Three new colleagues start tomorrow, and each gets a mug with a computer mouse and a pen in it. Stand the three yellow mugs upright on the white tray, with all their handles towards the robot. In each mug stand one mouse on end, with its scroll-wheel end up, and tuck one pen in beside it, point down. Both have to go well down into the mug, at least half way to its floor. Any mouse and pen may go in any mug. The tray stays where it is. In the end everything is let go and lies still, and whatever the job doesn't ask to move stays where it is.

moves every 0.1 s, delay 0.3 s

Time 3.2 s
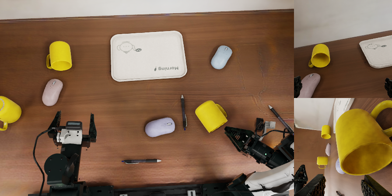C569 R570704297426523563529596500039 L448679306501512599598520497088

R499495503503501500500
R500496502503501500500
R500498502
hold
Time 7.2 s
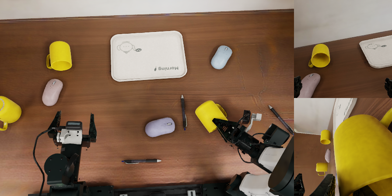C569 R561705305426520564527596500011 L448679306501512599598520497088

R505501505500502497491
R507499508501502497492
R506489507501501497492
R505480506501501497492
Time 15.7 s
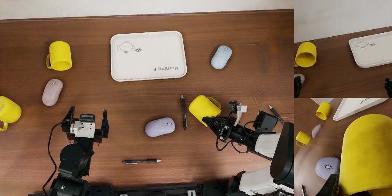C569 R553708308417525551550574545009 L458680310504517599598516493088

R503498505 L505481507503496495500
R503497506 L506483507503496495500
R503497507503500498492 L507482507503497495500
R503497507503500498492 L505483505503497496500
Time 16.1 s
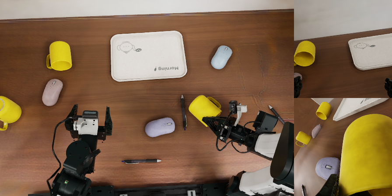C569 R553708308417525551550574545009 L461680312502519598599514496088

R503497507503500498492 L502483504504498496500
R503497507503500498492 L501483504504498497500
R503497507503500498492 L501484504504499497500
R503497506503500498492 L501484504504499498500
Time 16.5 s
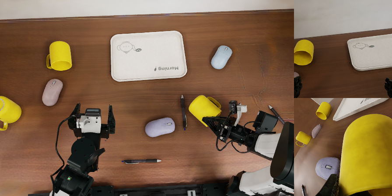C569 R553708308417525551550574545009 L462679313501519598599512497088

R503497505 L501484503504499498500
R502497503 L501488502502499498500
R500497501 L501493501
R500497500 L501497501
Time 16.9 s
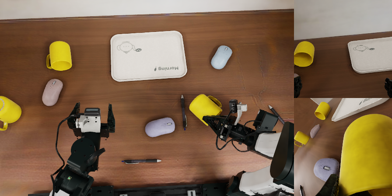C569 R554708309418526551552573545009 L462677313500517599599511498088

R500497499
R500497500
R500497500
R499497500
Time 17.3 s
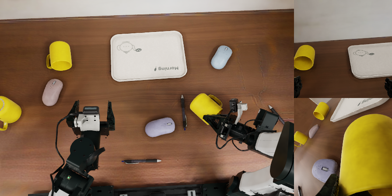C569 R554708310418527551552572546009 L462675313499516599600509499088

R499497500
R500497500
R500497500
R499497500
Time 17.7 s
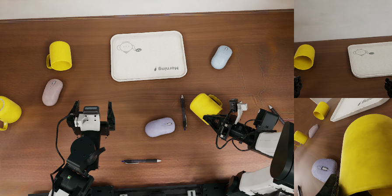C569 R554708310418527551552572546009 L462675313500516599600509499088

R498489496499500502492 L512498505499499497500
R497482494497501502492 L524497510499498494500
R503476506493507500492 L532497512499496492500
R510477519490513498492 L530499511500492491500
R515485530482517498492 L528500510501489490500
R518491537476519498492 L527501510501487490500
R516492543477518498492 L521502507502487492500
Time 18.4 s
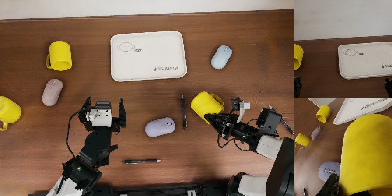C569 R555701311421527554554573543009 L475675317503519598600504496088

R514490545482517496492 L516500506503488492500
R512488547485515496492 L513501504503489493500
R510495535488513497492 L507500503502491495500
R506497535488513499492 L509501503503492495500
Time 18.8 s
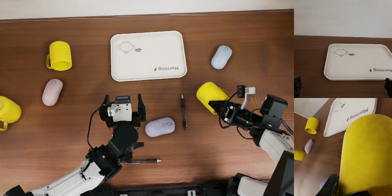C569 R558695323429539558559578520009 L487677320497519598600498504088

R502496537488513500492 L512502503503493495500
R500491545488514500492 L517505504503493496500
R503492536491512499492 L510504502502494497500
R500493535491514500492 L510503503502493497500
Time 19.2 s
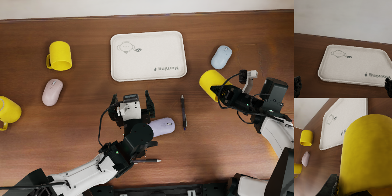C569 R559692334433545560560580507009 L493677322491518598599493510088

R496494537490515501492 L512504503503493496500
R491492543489516502492 L517506503503493496500
R496493536492514501492 L510506502502494497500
R495492535492516501492 L510505502503494497460
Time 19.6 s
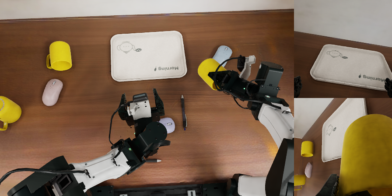C569 R556688344437548561558581496009 L499678323487516598598489515088

R490493536491518501492 L513506503503494497460
R484491541490519502492 L517510504503494497481
R491493533492517501492 L510507503503495497500
R491493531491519501492 L511507503503494497500
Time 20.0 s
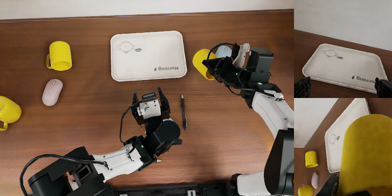C569 R551685354440551562554583485009 L506680324484514598597486518048

R486494531490522501492 L515508504503493497500
R481493532491521501492 L518510505504494497500
R477492530490523501492 L518514506504493497500
R478493527488526500492 L519515508504492497500
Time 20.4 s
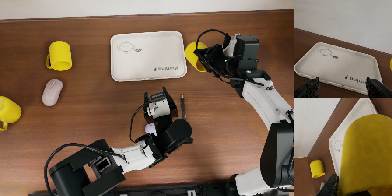C569 R543682362445555563549582471009 L512682326480511597596481522048

R485494524490524499492 L515512506504494497500
R483494521490525499492 L513511509505494496500
R482495519488527499492 L512513514505493496500
R488496517492523498492 L508513512502495500500
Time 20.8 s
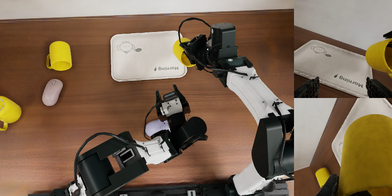C569 R530680367451562561542579454009 L521686329475508597593475526048

R488496515493522499492 L504514514501495502500
R491497514492522498492 L502511515502495501500
R491497514493522497492 L504512516501495501500
R494497513496518497492 L498513513499496504500
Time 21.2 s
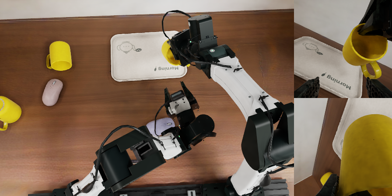C569 R521679368457570558533571438009 L527688332472504596590465528048

R498497512497517497492 L493509513499497504500
R501498512497517496492 L491507512499498504500
R500498512498516496492 L491507512498498505500
R499499511499514496492 L492507511498499505500
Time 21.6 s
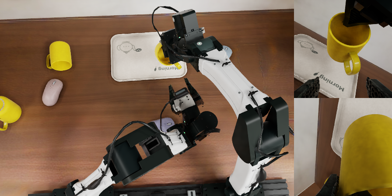C569 R516679369463575554526564428009 L530690336470503595588461529048

R500499510499513496492 L493507511498499505500
R502499510499513495492 L493508511498500505500
R501499510499513495492 L494508511498500504500
R502499510500512495492 L495508509498501504500
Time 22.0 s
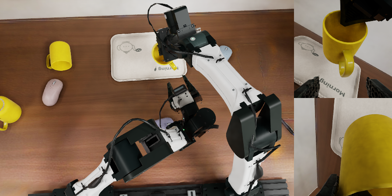C569 R513679369466578552520560423009 L528689338468502595587462531048

R505499510502510495492 L496507507498501504500
R508500509503509494492 L497508506498501504500
R510501509503509494492 L497508505498501504500
R510500509503508494492 L497508505498501504500
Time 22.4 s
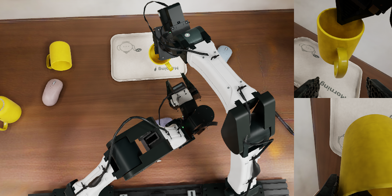C569 R510679369468580550516557419009 L527689340467502594587462531048

R509500509503508494492 L497508505498501504500
R508501508503507494492 L497507504498501504500
R508501506503505495492 L498505502498501502500
R507501504502504496492 L499503500
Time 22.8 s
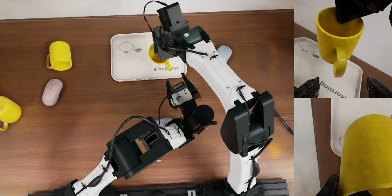C569 R511679370470580551514557419009 L527690341467502594587463532048

R506500503501503497492 L499502499
R504500502
L498500499
L498500499
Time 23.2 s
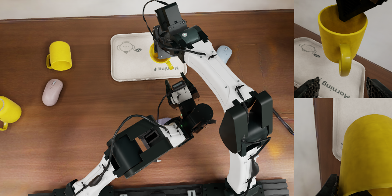C569 R512679371475580554513558420009 L527691342468503595589466531048

L498499499
L498499499
L499498499
L499497500
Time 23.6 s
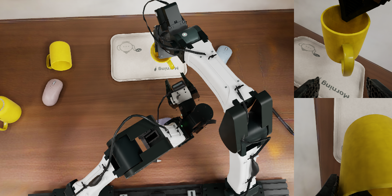C569 R513679372476580555513558420009 L527692342468503595589466531048

L499497500
L499497500
L500496500
L500496500
L500496500
L501493504499499498500
L503490508498498496500
L504486512499496491500
L506481515501496486500
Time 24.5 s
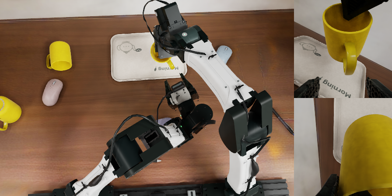C569 R513679372477581554513558420009 L526693341468505594590470532048

L505480518502496483500
L504481521502496483500
L501486522503496485500
L499491522504498487500
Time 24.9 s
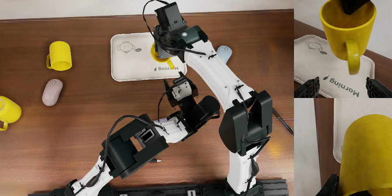C569 R513679372476581554513558420009 L526693345464512592589476538048

L499496519503499491500
L499499516502500496500
L503499511502500497500
L505500507
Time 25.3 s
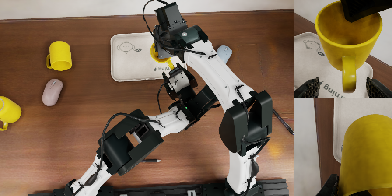C569 R513679372476581554513558420009 L523691351462516591585467541048

L506502504500501501495
L506502504500501501495
L505502504500500501489
L505502504500500501491
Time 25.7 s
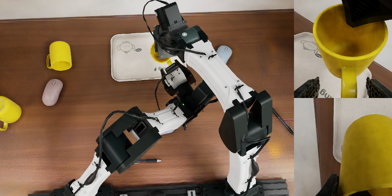C569 R513679372476581554513558420009 L523690353462516591584464541045

L504503503500500501484
L502506502499500502488
L501507501499500502471
L500505501500500501476
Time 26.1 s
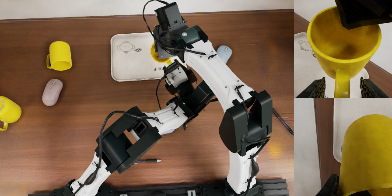C569 R513679372476581554513558420009 L524689354463516592583462540028

L501502501500500500484
L500502501500500500484
L500502500500500500484
hold
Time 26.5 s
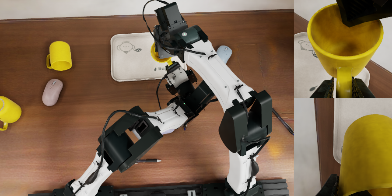C569 R513679372477581555514558420009 L524690354462515591584464541016

R499500500500500501520
R499500500500500501520
R500500500500500501515
R500502499 L498491499
R501502499 L499488499
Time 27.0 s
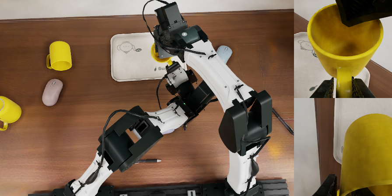C569 R513678372476580555514558420028 L525693354463517592585465540016

R501502499 L499488498
R503498496 L499488499
R504494492 L498489499
R507485487 L498489499
R509476482 L498489499
R510473479 L496490498
R510475479 L494491496501499500490
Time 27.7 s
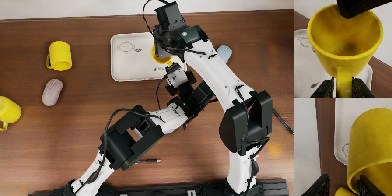C569 R513677372475580555513559420029 L524694354463517591585466540016

R515476492499498497540 L490494495500500500490
R522477505497496494540 L487500494498501501490
R518478513499495495537 L489504495498501502490
R525490524500493493519 L486509496497504502490
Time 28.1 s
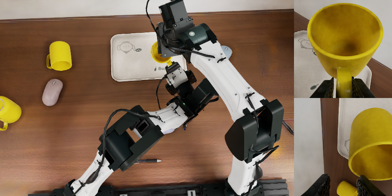C569 R515669366475580554513558420050 L524692354463516591584465540016

R530509525496491489509 L483511496496505503490
R532515526495489488500 L481512496494506505490
R535519523496488488500 L480512496493508505490
R537520518497486487500 L479512496493510505490
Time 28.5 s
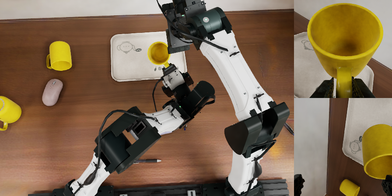C569 R522659371476581554519558421087 L519693352464516592585466540016

R538521514496485487500 L479512496493511505490
R539526512495485487500 L478512498491512506490
R539530510495485487500 L478511499490513507490
R537531507495486487500 L480509499491513505490
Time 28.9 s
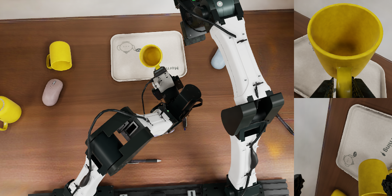C569 R535662378481585549532553421087 L511695351468519593588470536016

R537533505494486487500 L481505501491513504490
R538536503493486487500 L482503502490514504490
R537540502492487488500 L483502503490513504490
R538543500491487487500 L484499504489513504490
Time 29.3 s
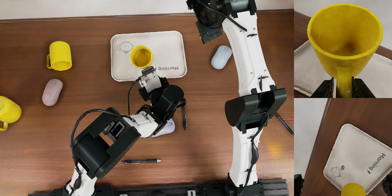C569 R546667381485588546546547425087 L502696350474525593592478531016

R538547498490487487500 L486498504489513504490
R536549499490488487500 L488497505490513502490
R536551500490488487500 L489498504490513502490
R538551500489488486500 L489501503488513502490
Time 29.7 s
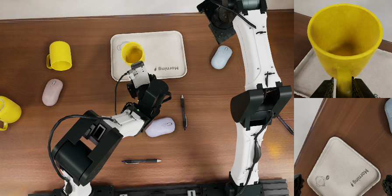C569 R557673382490590541558539429087 L493694352480533592595486526016

R538550499489489485500 L490503502488512502490
R538551499489489484500 L491503503488512502490
R538550499489489483500 L494501504489513501490
R534548499489489484500 L497498506491512500490
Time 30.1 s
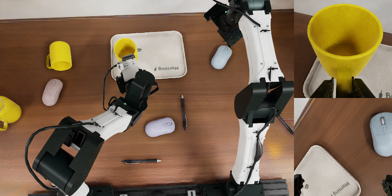C569 R567684383495593535568529433087 L486692354484543589597493521016

R530549500488489484500 L501495509493512499490
R526544501490489485500 L504494510494512499490
R523536501491490486500 L505494510495511498490
R519526500493492488500 L506494509497510498490
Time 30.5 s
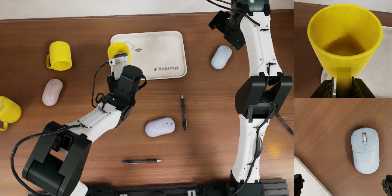C569 R575696384504596528578515439087 L480695353487555582599501515016

R516523499494495491500 L509497508499508497490
R514523496494497494500 L511499508501506496490
R512523497495499495500 L511501508501505496490
R511525497495500496500 L509503507501504496490
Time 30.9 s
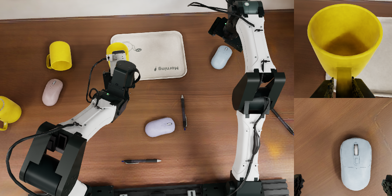C569 R579703385511596525583505445087 L478696354491560579600503509016

R511528494493500497500 L508508506500504497490
R511532492492500497500 L508511505499503497490
R511533492492500497500 L507516504498503498490
R510530492492500497500 L507518503497503498490
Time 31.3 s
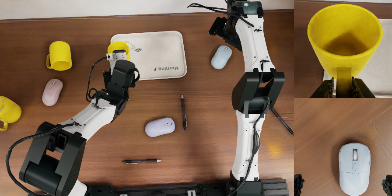C569 R579703386512596526584504446087 L479695355493558581600502507016

R510527491492500497500 L506517502497503498490
R509524491493500497500 L506516502497503498490
R509520492494500497500 L506515502497503498490
R509519491494500497500 L506515501497503498490
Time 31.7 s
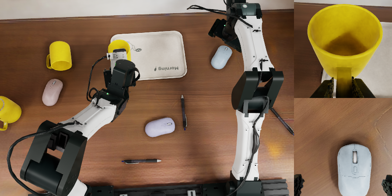C569 R580707386512596525584503446087 L479695356493557582600501507016

R509518491494500497500 L506516501497503498490
R508516493495500498500 L505513500497503499490
R506511496496500499500 L503508500
R503508497 L501503500
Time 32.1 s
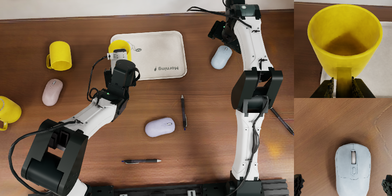C569 R580709385513597522584501446087 L480697356494558581600501506016

R500503499
R499496501
R499493503
R499493502
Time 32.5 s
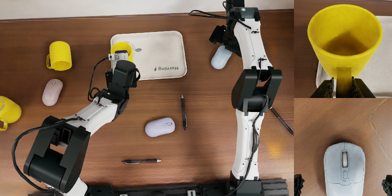C569 R582714383514597517584497446087 L481699356497559580600500505016

R499493503
R499495502
R499496502
hold
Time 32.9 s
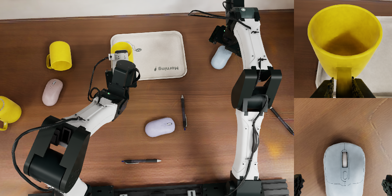C569 R582713384514597518584498446087 L481699356497559580600500504016

hold
R501506500 L499506502501500500490
R503513501 L499512504502501500490
R505522502 L498519502
R507528500 L498524498499501502490
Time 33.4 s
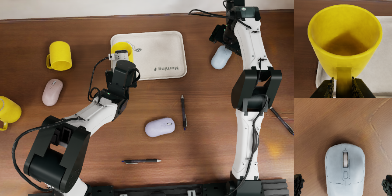C569 R582712384514597519584498446087 L481698357497558581600499504016

R507529501 L500520498
R506534500497500500500 L501513499499501500490
R505534499496500500500 L501506499
R503530498496500500500 L501503499
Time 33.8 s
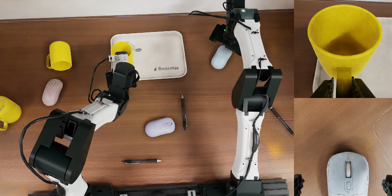C569 R584715387515596523584500446087 L481704358497556582600500504016

R503523497497500500500 L501503498
R503516498 L500503498
R503511498 L500503498
R503512495 L500502498
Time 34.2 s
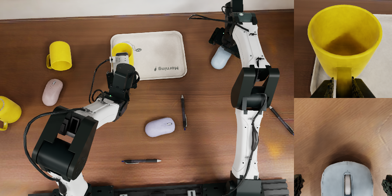C569 R584722388515597521584499446087 L481705359497556583600500504016

R503511495497500500491 L500502498
R503511495497500500491 L501502498
R502511496497500500487 L500501499500500500524
R501511496497500500491 L500500500500500500524
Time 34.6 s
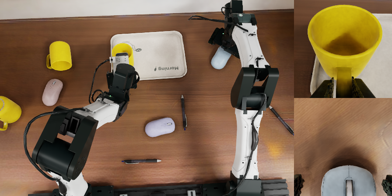C569 R584722388515596522584499446083 L481705358497557582600499503016

R500509497498500500467 L500501499500500500518
R500504498499500500470 L499503498
R500494503502500500482 L500503498
R500488507504500500481 L500503498
